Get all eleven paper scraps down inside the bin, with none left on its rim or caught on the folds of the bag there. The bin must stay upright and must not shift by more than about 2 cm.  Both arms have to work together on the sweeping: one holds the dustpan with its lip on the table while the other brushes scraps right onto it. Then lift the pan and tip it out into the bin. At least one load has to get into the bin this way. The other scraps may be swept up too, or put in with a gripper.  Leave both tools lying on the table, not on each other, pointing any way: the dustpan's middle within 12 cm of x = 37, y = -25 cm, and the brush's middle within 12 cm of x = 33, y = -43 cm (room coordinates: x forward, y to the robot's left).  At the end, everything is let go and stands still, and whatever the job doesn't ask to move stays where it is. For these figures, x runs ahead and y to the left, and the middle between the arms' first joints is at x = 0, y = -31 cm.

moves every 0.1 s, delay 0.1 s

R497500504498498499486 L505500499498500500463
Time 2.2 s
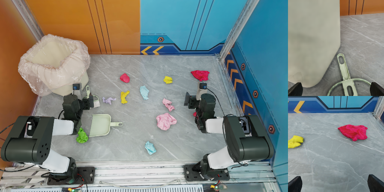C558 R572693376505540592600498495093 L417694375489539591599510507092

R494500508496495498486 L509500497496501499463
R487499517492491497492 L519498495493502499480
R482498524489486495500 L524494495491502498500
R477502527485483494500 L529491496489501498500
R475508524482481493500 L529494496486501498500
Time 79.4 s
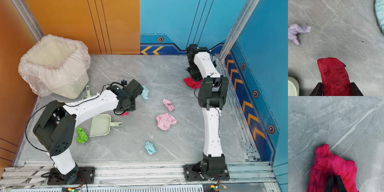C558 R584705406537593506526496403007 L477695357497592539600501506039

R500500500500500500507
hold
R500500500500500500507
hold
R500499500500500500507
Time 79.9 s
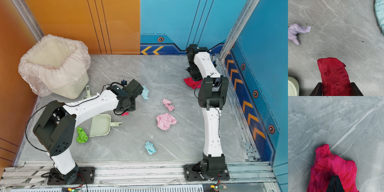C558 R584705406537593506526496403002 L477695357497592539600501506039

hold
R500500500500500500507
R500500501
L495492503
L489484507501499500500
L479468513503498501500
L467455518504497502500
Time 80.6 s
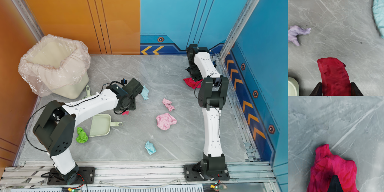C558 R584705406537593506526496403000 L477694358497592539600500506039

L458442520506497502500
L455433520508498502500
L453432518508498503500
L453435517507498505500
L451439516506498506500
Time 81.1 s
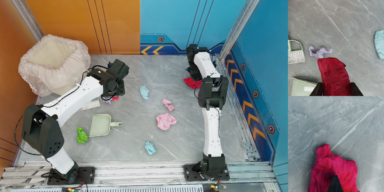C558 R584706406537593506525497403000 L463673369496589546599498513039

L450441515506498506500
L448442514506498506500
L448442514506498506500
L448445515506498505500
L449451516505499505500
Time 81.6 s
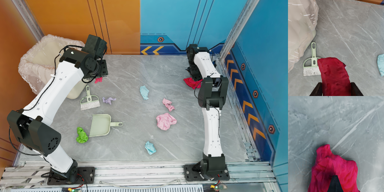C558 R584705406537593507525497403000 L445649379491583556598498520039

L449464518502499505500
L451472519501500505500
L455481518500500504500
L460486516500501503500
L466489514501501502500
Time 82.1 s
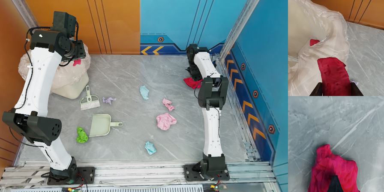C558 R584705406537593507525497403000 L424633389484578561597499526039

L466492515501501501500
L465493517502501501500
L465494518502500501500
L464498519502500501500
L464501519502500501500
